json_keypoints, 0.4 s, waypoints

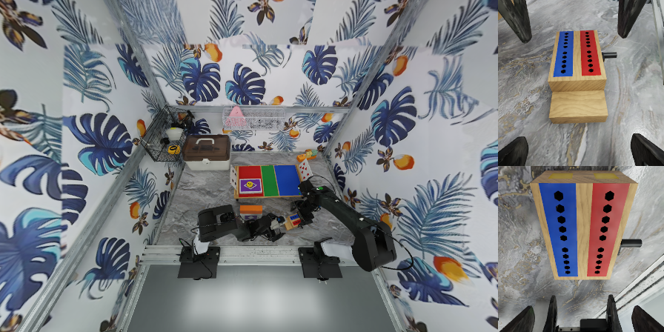R 168 -203 96, -10 26 -96, -95 -32 1, 82. L 139 -120 43, 28 -84 -47, -95 -31 -1, 88. Camera -122 62 899, 63 0 -78, 0 -100 1
{"right": {"points": [180.2, -234.4, 210.9, 216.2, -186.3, 95.3, 120.0, -219.1, 96.3]}, "left": {"points": [106.0, -19.7, 99.9, 87.8, -136.8, 42.6, 190.7, -103.2, 43.5]}}

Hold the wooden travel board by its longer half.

{"right": {"points": [180.2, -234.4, 210.9, 216.4, -186.2, 95.3, 119.7, -219.1, 96.4]}, "left": {"points": [115.2, -44.1, 88.6, 97.0, -163.5, 35.9, 200.4, -129.5, 35.7]}}
